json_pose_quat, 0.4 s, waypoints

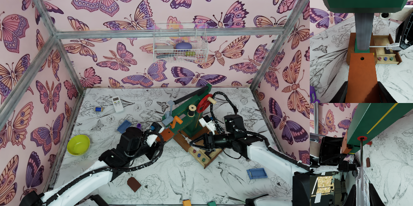R 244 -81 177, 6 95 -31, 26 -32 -91, 18. L 258 58 192, 56 -69 -45, -77 -63 0, 44. Camera -108 70 880, 64 1 -77, 0 -100 -2
{"right": {"position": [0.244, -0.081, 0.177], "rotation": [0.577, -0.805, -0.090, -0.103], "gripper": 0.018}, "left": {"position": [0.258, 0.058, 0.192], "rotation": [0.224, 0.770, -0.366, 0.473], "gripper": 0.044}}

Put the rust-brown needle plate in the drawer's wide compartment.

{"right": {"position": [0.247, -0.079, 0.177], "rotation": [0.570, -0.810, -0.094, -0.103], "gripper": 0.004}, "left": {"position": [0.254, 0.064, 0.192], "rotation": [0.220, 0.772, -0.366, 0.470], "gripper": 0.032}}
